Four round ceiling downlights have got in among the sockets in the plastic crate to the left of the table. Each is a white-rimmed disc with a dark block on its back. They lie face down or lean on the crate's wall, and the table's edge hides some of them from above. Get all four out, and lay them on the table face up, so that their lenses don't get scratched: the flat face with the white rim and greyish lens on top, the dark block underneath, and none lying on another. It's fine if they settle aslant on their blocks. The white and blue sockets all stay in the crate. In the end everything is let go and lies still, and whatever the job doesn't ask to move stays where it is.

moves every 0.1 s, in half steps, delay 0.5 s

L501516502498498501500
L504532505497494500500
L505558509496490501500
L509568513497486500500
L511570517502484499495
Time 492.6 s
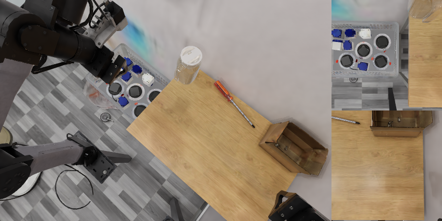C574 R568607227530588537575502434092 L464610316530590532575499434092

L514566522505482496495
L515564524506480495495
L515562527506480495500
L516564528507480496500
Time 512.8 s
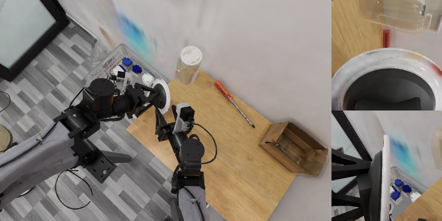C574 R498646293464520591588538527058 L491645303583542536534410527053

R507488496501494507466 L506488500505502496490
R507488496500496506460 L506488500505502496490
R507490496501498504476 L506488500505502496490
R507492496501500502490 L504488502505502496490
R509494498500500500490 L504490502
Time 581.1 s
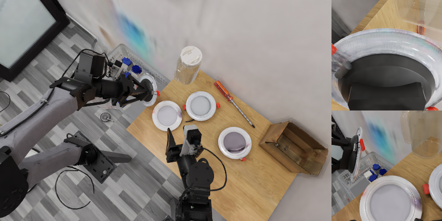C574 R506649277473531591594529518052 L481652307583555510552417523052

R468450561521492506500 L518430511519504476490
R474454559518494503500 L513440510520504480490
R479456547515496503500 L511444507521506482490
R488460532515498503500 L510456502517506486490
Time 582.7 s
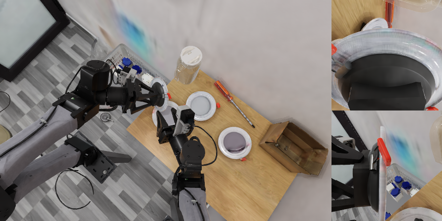C574 R498648291463521590588539527052 L490644301591540509536411529052

R499488508 L508470501511508491490
R500496503 L508470501512506490490
L508470501512506490490
L508470501512508490490
L508470501512506490490
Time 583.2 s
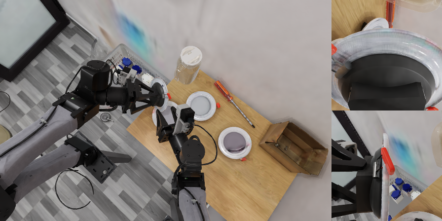C574 R497646293463520591588538528052 L490644301591540509536412529052

L508470501512506490490
L508468501512506490490
L508468501512508490490
L508470501512506490490
R501502504500496506471 L508470501512506490490
R501506507500492513471 L508470501512508490490
R502506506499492511462 L508470501512506490490
R500500500502492509476 L508468501512506490490
R506490500504498505492 L508468501512508490490
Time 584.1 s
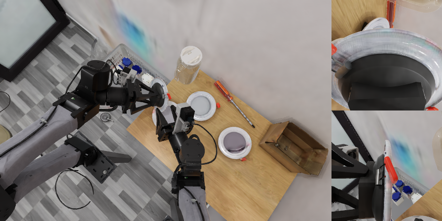C574 R497646293463519591588538528052 L490645301591540508537412530052

R507490502505498503492 L508468501514508488490
R510490502505500503492 L508468501514508488490
R508490501 L508468501512508490490
R508490501 L508468501512508490490
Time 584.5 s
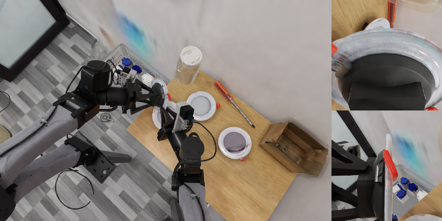C574 R496648294459520589585543530009 L490645301591541509537412530052

R508490501 L508468501512508490535
R508490501 L508466501512508490535
R508490501 L508466501514508488529
R506488500 L508468503512506490500
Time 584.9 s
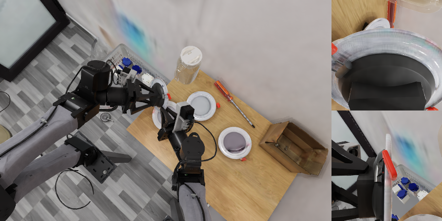C574 R496648294459519589585543530009 L490645301591541509537412530052

R500488500506498500492 L507470505513504491500
R496492498 L507470505513504491500
R496496498 L506470508513504491500
R510494502502500490492 L493464504513504491500
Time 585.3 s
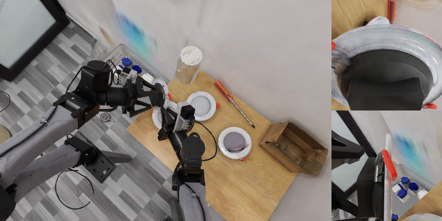C574 R497648294460520589585544529009 L490645301591540508536412530086

R524492506503504482492 L480460501513504491500
R533492496502510469492 L458450494513504491500
R535492486501514457492 L443442488515504493500
R531490468498516449492 L436434484513506494500
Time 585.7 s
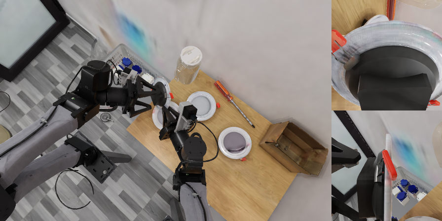C574 R498647294460518590585544529009 L490645300591540507536412530086

R531488456499518443492 L438430477510510494500
R530504446495518441492 L440430472509512495500
R526522441489518441492 L440432464506514495500
R522530439486518441492 L444432459506514495500
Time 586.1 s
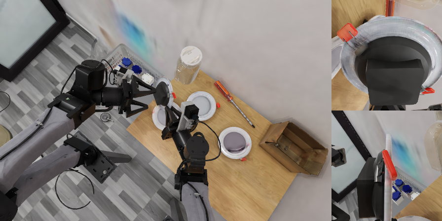C574 R501648294464521591589537526009 L484642300592539509535411530086

R523528438485518439492 L445434457503514495500
R526522438487518438492 L467452458502514493500
R530520440487518438492 L488466461502514490500
R530522440484516438492 L503478463502512490500
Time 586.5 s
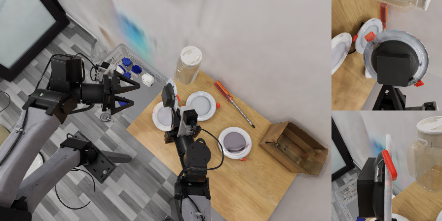C574 R506643290478525594597514519009 L473633301592538512534410527086

R530524440481516437492 L505472475505508490500
R532524439479516439492 L504474486505504490500
R532524439479516439492 L503472492505502490500
R533524437478514437492 L505474493505502490500
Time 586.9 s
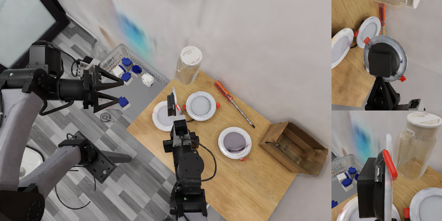C574 R508644282493532595599489511009 L465628299591540509536411526086

R535524436478514437492 L505474496505500490500
R535522436475514437492 L505474496505500490500
R535522436475514437492 L505474496503500492500
R533520437475514437492 L505474496505500493500
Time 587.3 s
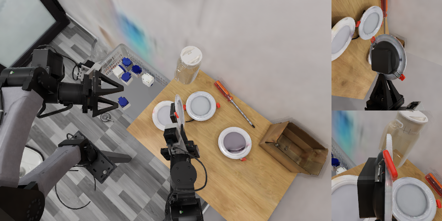C574 R510644277505535593594467507009 L465628296592539507536410525086

R536522435474514438492 L503474497505500493500
R536526438472516437492 L503474497505500493500
R538526439472516437492 L503474497505500493500
R536534443472516437492 L503474497506500492500
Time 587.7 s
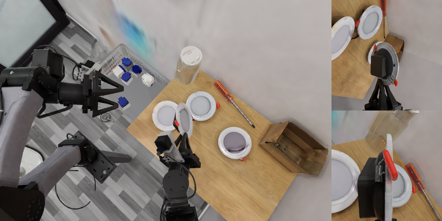C574 R513644270521538590581442506009 L465628296592539506536410525086

R536538446472516437492 L503474497506500492500
R533548456474516438492 L503474497505500493500
R528558465475514437492 L503474497505500493500
R525564474477514439492 L503474497505500493500
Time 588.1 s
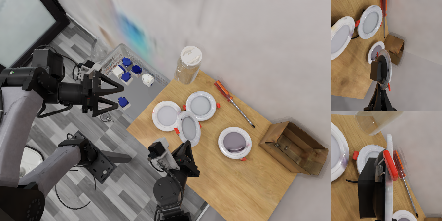C574 R515646265533538587566425508009 L465628296592539506536410525086

R522558479483514441492 L503474497506500492500
R520540486495512457492 L503474497506500492500
R518526487504510473492 L503476497505500493500
R515508490510510487492 L503476497505500493500
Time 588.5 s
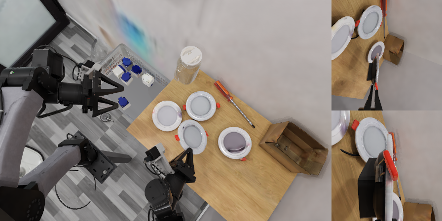C574 R517652259546538580544412516009 L465628296592539506536410525086

R511504491511508491492 L503478497505500493500
R510504487506506492492 L503478497505500493500
R510508481501506492492 L503478497505500493500
R510504481499504490533 L502478496505500493500
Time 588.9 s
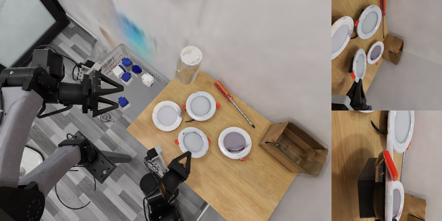C574 R519666258557535575522406528009 L466628296592538506536410525086

R510502481497504490533 L500478497505500493500
R510504478494504490522 L500480497505500496500
R512506477491504489500 L502484499
R512508477491504489500 L502486499
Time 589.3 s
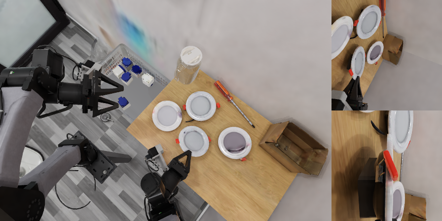C574 R519668259558531575521405523009 L466628296592538506535410525086

R512508477491504489500 L502486499
R512508477491504489500 L502486499
R512508477491504489500 L502488499
R504506468491504489500 L500488500
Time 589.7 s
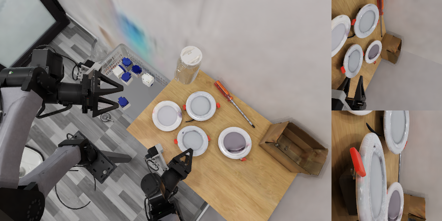C574 R519667259558529576522405520040 L466627296593537506535409524086

R494506463492504491500 L500488500
R482502455494502492500 L500488500
R479500447496504495500 L502488499
R483486446495506497500 L502488499
R493474448493508495500 L502488499
R506458461492510494500 L500488500
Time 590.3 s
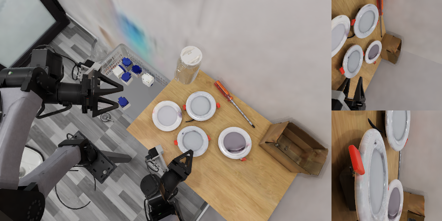C574 R518668257559529575519404522040 L466626296593537507535409524086

R510452475494510492500 L500488500
R517458480489508491500 L500488500
R516476481488506489500 L502490499
R513480484489504491500 L502490499
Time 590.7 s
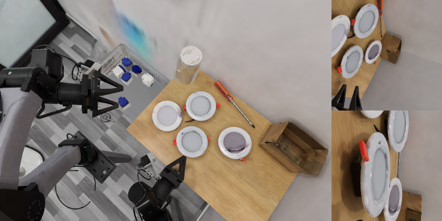C574 R513665252557528577520404521040 L466626296593537507535409524086

R511478488492504491500 L502490499
R506472492495502494500 L502490499
R505468493498502494500 L502490499
R505470493498502494500 L500490500
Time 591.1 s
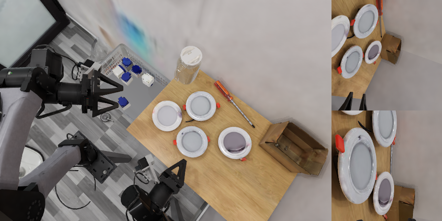C574 R512657250559529576521404519040 L466626296593537507534409524086

R505474493496502495500 L500492500
R506472495496502495500 L500492500
R505474496496502495500 L502492499
R506480495 L502492499
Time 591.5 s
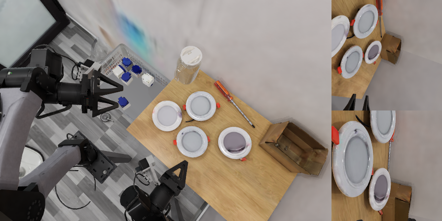C574 R513655249559529575520404521040 L466626296593537507534409523086

R505486493496502495500 L502492499
R505490493 L500492500
R505488496 L500492500
R503488497 L500492500
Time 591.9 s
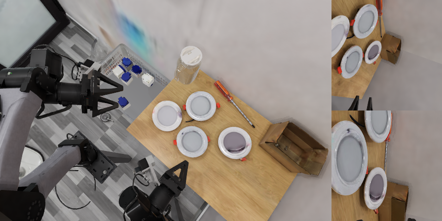C574 R513652249560529575520404522040 L466626296593537507534409523086

R503486497 L502492499
R503486497 L502492499
R503486497 L502492499
R503486497 L500492500
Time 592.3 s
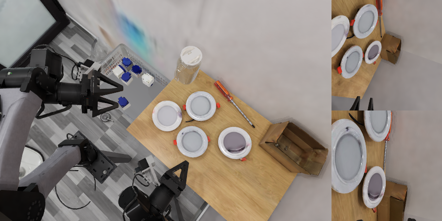C574 R513652249560530574518405523040 L466626296593537507534409523086

R503488497 L500492500
R503490497 L502492499
R505494496 L502492499
R505496496 L500492500
R503496497 L500494500
R503496497 L500494500
R503496497 L502494499
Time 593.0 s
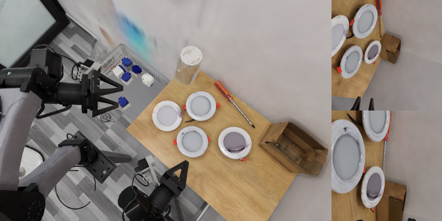C574 R513651249560530574519404523040 L466626296593537507534409523086

R503496497 L502494499
R503496497 L500494500
R503496497 L500494500
R502496499 L500494500
R502496499 L502494499
L500494500
L500494500
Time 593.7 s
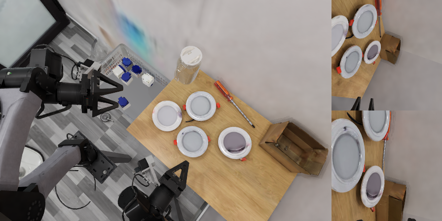C574 R513651249560530574518405524040 L466626296593536507534409523086

L500494500
L502494499
L502494499
L500494500
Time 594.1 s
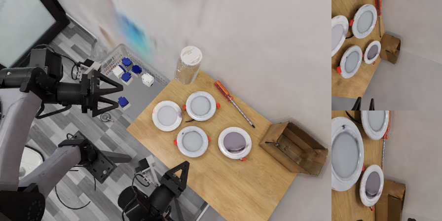C574 R514650249561529574518404523040 L466626296593536507534409523086

L500494500
L500494500
L502494499
L500494500
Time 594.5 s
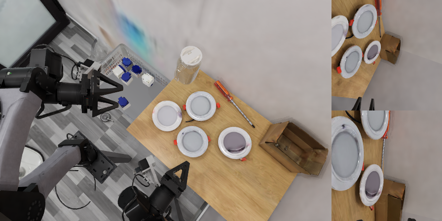C574 R514650248561529574518404523040 L466626296593536507534409523086

L500494500
L500494500
L502494499
L500494500
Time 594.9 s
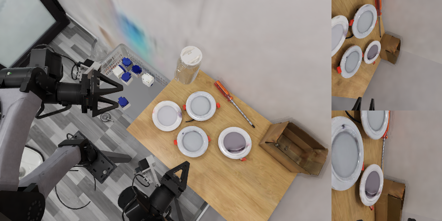C574 R514650248561529574518404523040 L466626296593536507534409523086

done
